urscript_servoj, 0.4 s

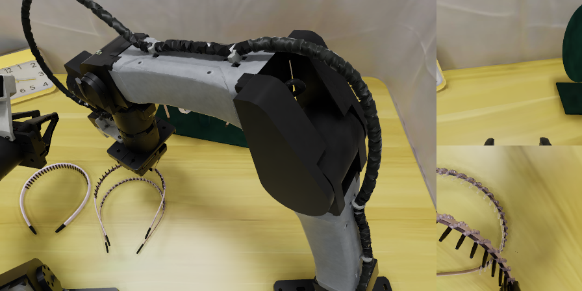R joints 53 117 95 -68 0 -1, 234 84 80, 0 0 -100, 81 -59 0, 2. L joints 27 46 18 2 39 13, 284 255 164, 91 -25 -34, -24 -97 6, 31. Camera -58 -21 592, 54 -4 -84, -4 -100 2
servoj([0.9307, 2.0488, 1.6614, -1.1815, 0.0002, -0.0147]) # right
rq_move(249) # right
servoj([0.4650, 0.7960, 0.3186, 0.0289, 0.6794, 0.2351]) # left
rq_move(169) # left

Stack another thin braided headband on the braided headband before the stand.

servoj([0.9462, 2.0667, 1.7390, -1.2203, -0.0024, -0.0324]) # right
rq_move(255) # right
servoj([0.4829, 0.7912, 0.3094, 0.1220, 0.6991, 0.1957]) # left
rq_move(167) # left
